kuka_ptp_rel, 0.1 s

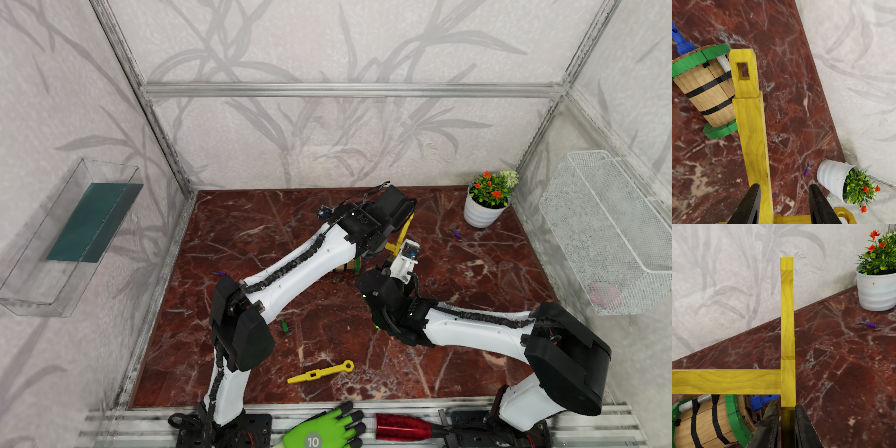R joints 54 92 49 9 63 47, 338 -86 176, 95 -20 -25, -27 -93 -26, 10. L joints -49 114 115 -59 -30 -107, 384 -13 243, 69 -3 -72, 66 -38 65, 33. Camera -124 66 885, 63 -1 -78, -1 -100 1

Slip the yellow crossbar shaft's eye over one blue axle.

R: PTP_REL {A1 0.01, A2 -0.02, A3 0.03, A4 0.17, A5 0.00, A6 -0.12}
R: GRIP(0.0)
L: PTP_REL {A1 -0.93, A2 -0.69, A3 1.49, A4 -2.90, A5 -0.24, A6 -0.44}
L: GRIP(34.1)
